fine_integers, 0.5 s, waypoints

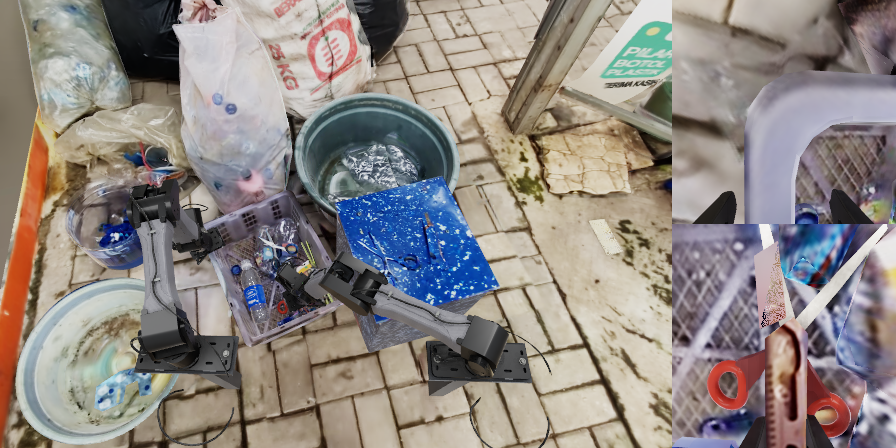R 254 132 -371, 17 29 -94, 50 -85 -17, 23. L 419 428 -310, 40 9 -91, 49 -86 13, 59. Camera -167 -28 908, 48 3 -88, 3 -100 -2
25426,13171,-37052,-27870,-7274,-3549,2343,41872,42765,-30952,29391,8137,6588,5939

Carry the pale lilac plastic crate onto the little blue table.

25238,12903,-37109,-27946,-7503,-3437,3800,42078,42753,-30756,29370,8134,6701,6038
